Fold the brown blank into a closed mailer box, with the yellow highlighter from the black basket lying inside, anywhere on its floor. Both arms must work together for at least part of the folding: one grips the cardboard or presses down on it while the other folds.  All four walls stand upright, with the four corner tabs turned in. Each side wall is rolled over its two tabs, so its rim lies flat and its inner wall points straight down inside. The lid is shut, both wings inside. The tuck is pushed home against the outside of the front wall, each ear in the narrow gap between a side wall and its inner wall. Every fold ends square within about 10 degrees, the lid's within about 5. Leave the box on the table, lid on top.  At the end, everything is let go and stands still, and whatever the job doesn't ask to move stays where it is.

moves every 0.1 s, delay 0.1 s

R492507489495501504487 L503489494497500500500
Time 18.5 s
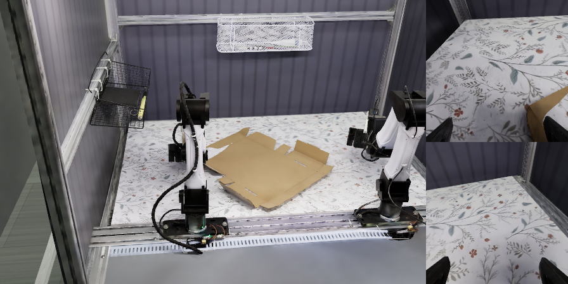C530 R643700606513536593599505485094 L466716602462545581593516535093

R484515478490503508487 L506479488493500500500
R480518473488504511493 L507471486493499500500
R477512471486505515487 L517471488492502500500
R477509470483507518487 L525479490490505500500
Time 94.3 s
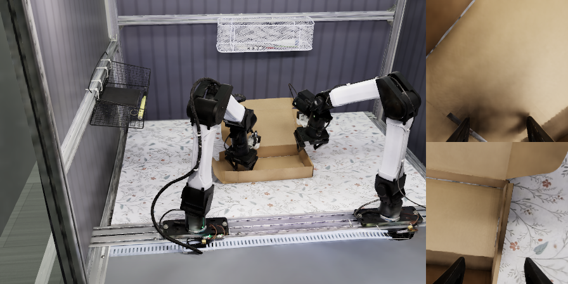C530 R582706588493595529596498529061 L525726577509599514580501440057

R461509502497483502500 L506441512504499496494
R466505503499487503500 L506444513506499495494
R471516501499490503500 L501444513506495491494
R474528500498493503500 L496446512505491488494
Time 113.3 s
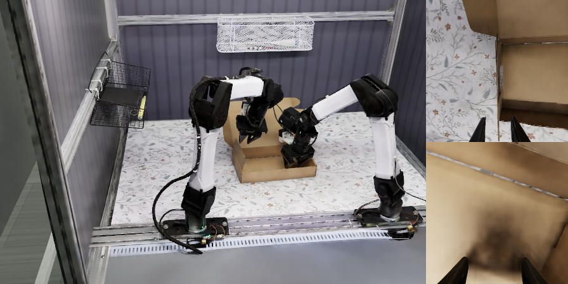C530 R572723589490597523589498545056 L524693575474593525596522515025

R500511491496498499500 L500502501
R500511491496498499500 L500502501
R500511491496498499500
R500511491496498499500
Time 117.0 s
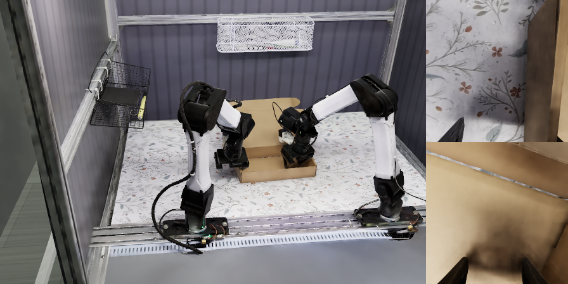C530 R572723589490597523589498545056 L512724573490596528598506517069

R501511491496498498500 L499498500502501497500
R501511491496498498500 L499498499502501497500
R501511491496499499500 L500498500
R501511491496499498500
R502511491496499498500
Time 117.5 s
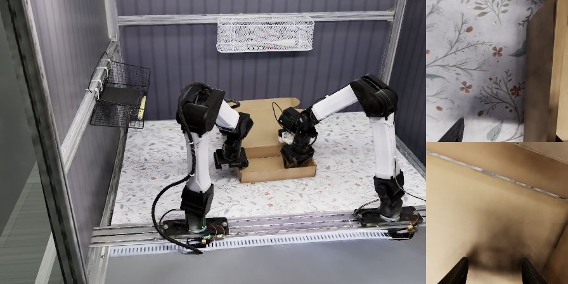C530 R571723589490597523589498546056 L512723572492595529599503516069

R502511491496499498500
R502511491496499498500
R502511491496499498500
R502511491496498498500
R502511491496498498500
R502511491496499498500
R502511491496499498500
R502511491496499498500
R502511491496499498500
R502511491496499498500
R502511491496499498500
R502511491496498498500
R502511491496499498500
R502511491496499498500
R502511491496499498500
R502511491496499498500
R502511491496499498500
R502511491496499498500
R502511491496498498500
R502511491496498498500
R502511491496499498500
R502511491496499498500
R502511491496499498500
R502511491496499498500 L503499494497500502500
R502511491496499498500 L506498489494500504500
R502511491496499498500 L507483491494500503500
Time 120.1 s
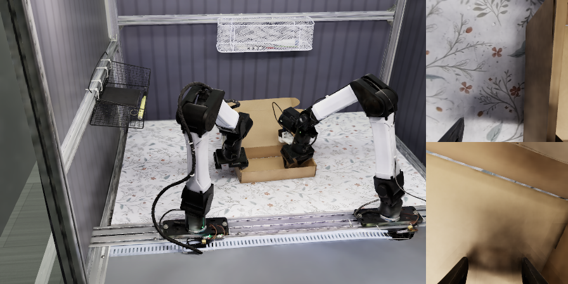C530 R571723589490597523589498546056 L512723573492595529599503516069

R502511491496499498500 L506468496496501503500
R502511491496498498500 L503462500498500503500
R502507493497499498500 L497458499500500503500
R502503496498500499500 L492456497501500503500
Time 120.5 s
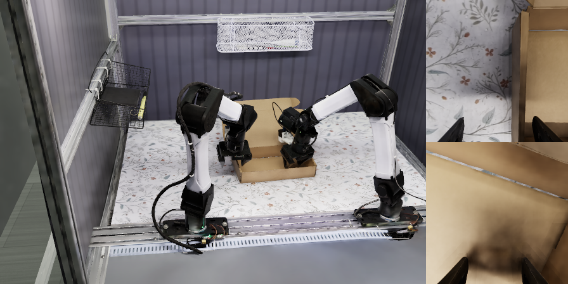C530 R571723589490597523589498546056 L514716573492596527599504515069

R502500497 L488457497501500504500
R502497497 L483456498502500504490
R502493497499500499500 L480456499502500505490
R501489498 L476456500503500505495
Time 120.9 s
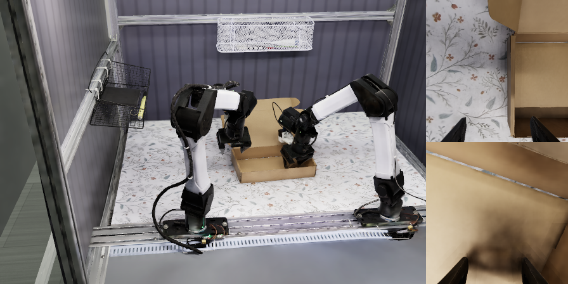C530 R571723589490597523589498546056 L513701573493595531599502516063

R501489498 L481467499502501505500
R503487496498500498500 L481467499502501505493
R506485495498500498500 L481465499502501505493
R507483494497500497500 L479457502504500505500
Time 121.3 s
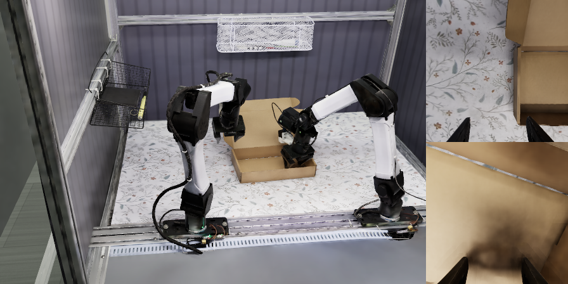C530 R572723587491597522589498546056 L509692574492594535599502516057

R505483497 L483465502504500504500
R501459506503500502500 L479457501505500504494
R495435517507500507500 L475450501505500505494
R500418528512502513500 L471436504507500505490
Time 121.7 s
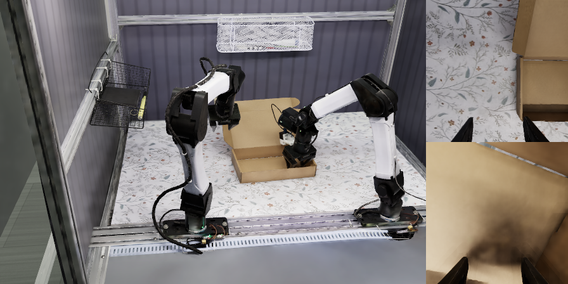C530 R573721585495599516588497547056 L503679576491591539598502518049

R502430525512502513500 L478451502505501504493
R513434526513504514500 L477453500504502504500
R521440529513506515500 L475455499504503505493
R525435536516507519500 L472444503506504504493
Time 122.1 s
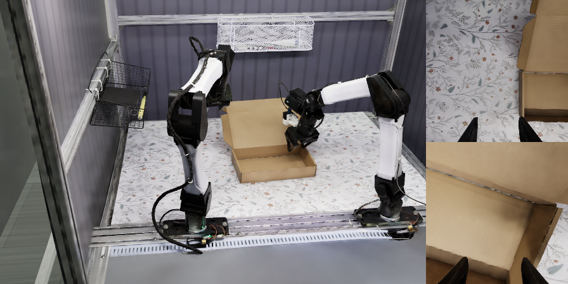C530 R573706590486596524589502546056 L497663578489588547598502519041

R526430541519508521500 L472448503507508503492
R524430543521506522500 L471459500505512502495
R515443543519503520500 L470475496502515502500
R509452546517501517500 L470481494502518502500
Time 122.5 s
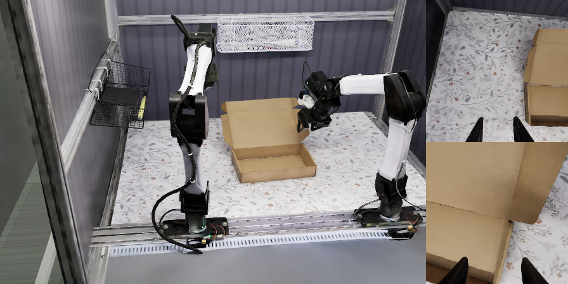C530 R584690602472588538592513537056 L484643579489581557598501518030

R503458543515499515500 L477484495503519502500
R498461548515498514494 L477487493504520501500
R496464553514498513494 L476488491505519501500
R496467556514498512500 L471489489506518501500
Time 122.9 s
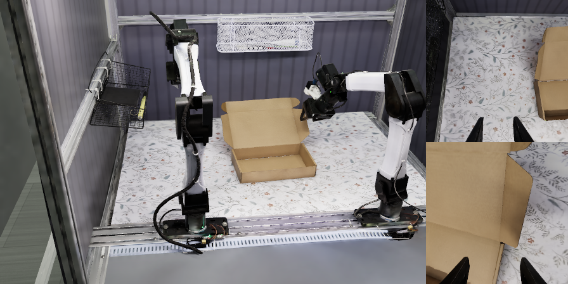C530 R586686611464582543591521537054 L473640578493581558599502510030

R496468543513499510500 L485489493506517501500
R498468542513499509500 L486489494506517500500
R500467544513500509500 L483490494506517500500
R502467554513501509500 L471493492505515499500
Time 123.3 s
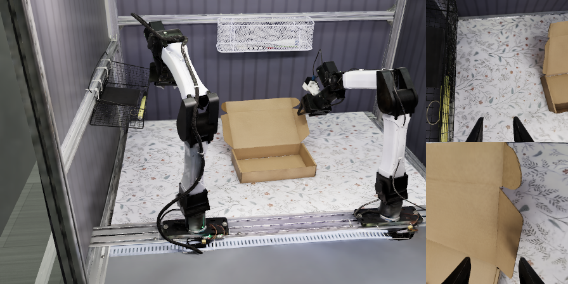C530 R586686622458579545589526538051 L462639573498579561600502502030

R504470545512501508500 L480497497504514499500
R503471530511501506500 L484497500504512499500
R502470517510500504500 L487495502505510499500
R501467513510500504500 L484492501505507499500
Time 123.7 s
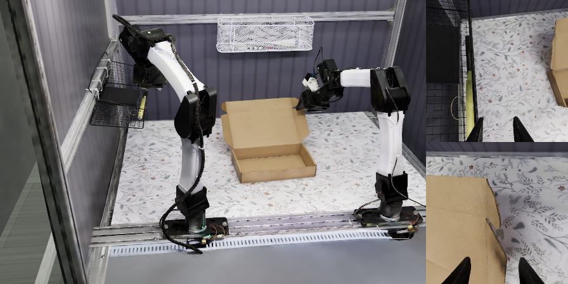C530 R586686633455575548588529538051 L451639570501578562600502496030

R501468513510500504500 L484494502504505499500
R501469513510500504500 L488496503504506499500
R502470513510500503500 L491497503504505499500
R503473511509501503500 L493496503504504498500
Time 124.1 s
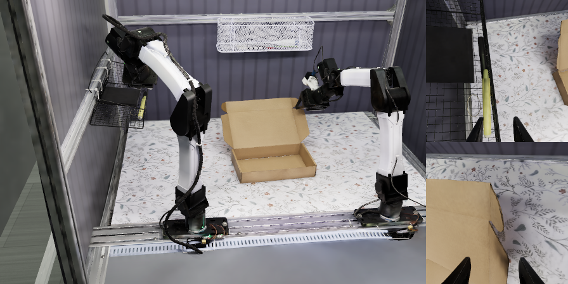C530 R585684634453574549587529539051 L443638568501577564600503495030

R503479508507501502500 L495495504503504498500
R502486503504500501500 L495495504503504498500
R500488500503500501500 L495496504503504498500
R500490499 L495498503502504498500
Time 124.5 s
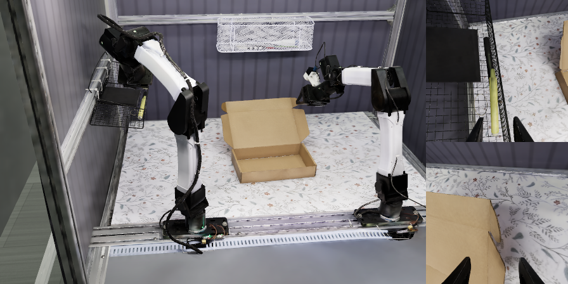C530 R586680637453570553587529540051 L440637568501576565600503495030

R500492498 L497497504502504498500
R500495498 L499497505502504498500
L502497505503503498500
R500503499 L503497504503503498500
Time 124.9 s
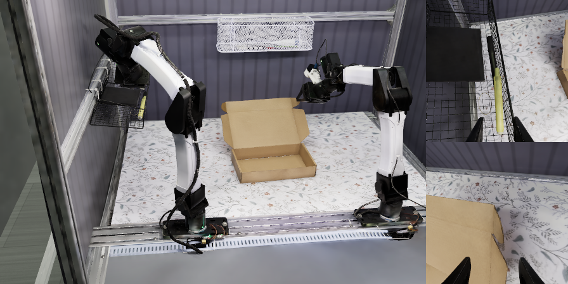C530 R586677637452568555587528541051 L438637568501576565600503494030

R500504499 L503498504503503497500
R500504499 L503498504503503498500
R500504499 L502498504502502498500
R500504499 L501499503
